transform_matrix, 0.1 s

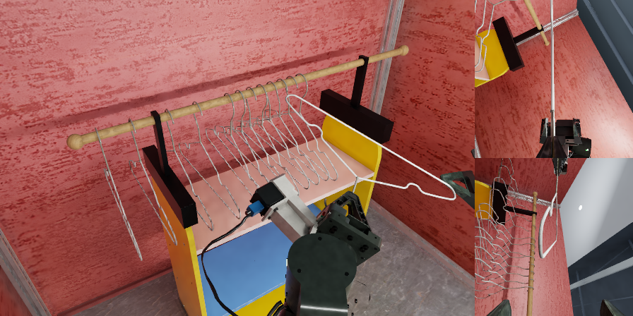R 230 -170 605, 47 85 25, -39 -6 92, 69. L 242 60 631, 56 -82 11, -39 -14 91, 2. Camera -2 351 952, 73 -37 -57, -47 -88 -3
right matrix: -0.794 -0.390 0.467 0.230 0.528 -0.061 0.847 -0.170 -0.302 0.919 0.254 0.605; gripper: 0.069
left matrix: 0.729 -0.389 0.563 0.242 0.556 -0.142 -0.819 0.060 0.398 0.910 0.113 0.631; gripper: 0.002

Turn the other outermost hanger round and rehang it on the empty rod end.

right matrix: -0.803 -0.414 0.429 0.208 0.495 -0.062 0.867 -0.177 -0.332 0.908 0.255 0.608; gripper: 0.070
left matrix: 0.506 -0.653 0.564 0.233 0.489 -0.322 -0.811 0.072 0.711 0.686 0.156 0.639; gripper: 0.000
